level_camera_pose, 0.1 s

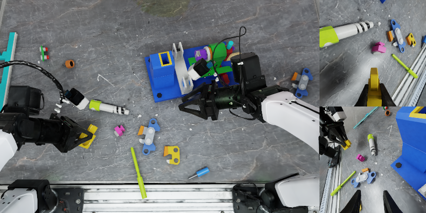R 78 713 250, -90 44 2, 28 54 80, 34. L -192 738 168, 63 77 11, 69 -48 -55, 17. Camera 815, 1 95 32, 100 -1 0
R519678312410544502528554580034 L452685292563577511569452445017

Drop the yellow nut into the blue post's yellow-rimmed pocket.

R514678306405530488507554584035 L465680297577564505550445432000
